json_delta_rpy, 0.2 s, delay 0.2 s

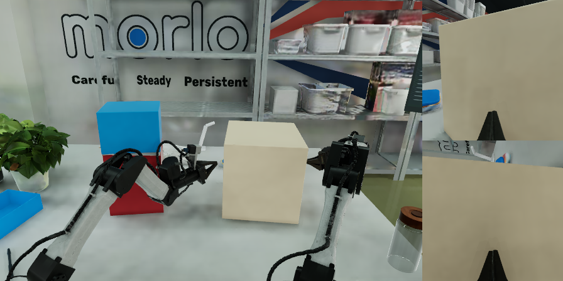R 538 -447 187, 63 73 -26, -12 -24 -96, 0. L 519 -81 178, 49 -84 23, -87 -49 8, 0. Camera -493 -81 638, 94 1 -34, 2 -100 1

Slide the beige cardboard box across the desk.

{"right": {"position": {"x": 2.4, "y": 16.5, "z": 1.8}, "rotation": {"roll": 0.5, "pitch": -0.1, "yaw": 0.8}}, "left": {"position": {"x": -7.4, "y": -16.3, "z": 0.3}, "rotation": {"roll": 0.2, "pitch": -0.1, "yaw": -1.7}}}
